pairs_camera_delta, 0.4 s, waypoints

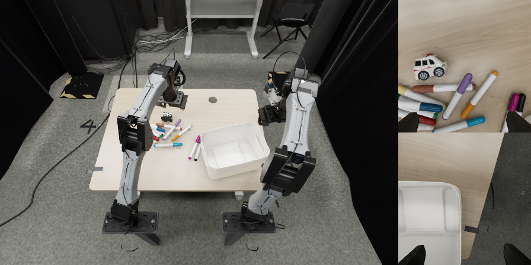R 274 -47 834, -10 30 95, 97 -20 17, 79. L -114 -117 991, 9 40 91, 98 14 -16, 87. Camera 902, 1 -55 -83

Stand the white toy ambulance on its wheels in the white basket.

R: position x=+7 y=+12 z=+1 rotation rx=-2.0 ry=+2.1 rz=+0.3 grip=+1 | L: position x=-36 y=+5 z=+36 rotation rx=-1.4 ry=-10.6 rz=-6.0 grip=-1
